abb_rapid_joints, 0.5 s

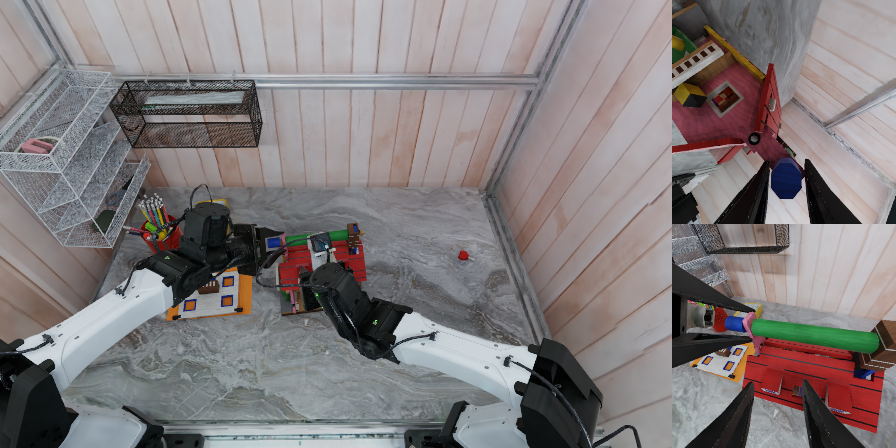R joints 56 77 51 -1 28 19, 294 -22 228, 84 37 -40, 37 -92 -9, 46. L joints -27 82 62 -12 19 -115, 352 55 239, 57 -66 -49, 70 7 71, 36. Camera -124 -62 877, 64 -1 -77, -1 -100 0
T_ROB_R: MoveAbsJ [55.9,76.7,51.0,-1.3,27.7,18.5], vmax, fine, tool0;
T_ROB_R: g_MoveTo 46.2;
T_ROB_L: MoveAbsJ [-27.1,81.8,62.0,-12.2,18.7,-114.8], vmax, fine, tool0;
T_ROB_L: g_MoveTo 36.1;

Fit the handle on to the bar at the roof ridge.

T_ROB_L: MoveAbsJ [-24.3,75.3,61.4,-20.6,21.1,-110.7], vmax, fine, tool0;
T_ROB_L: g_MoveTo 36.6;
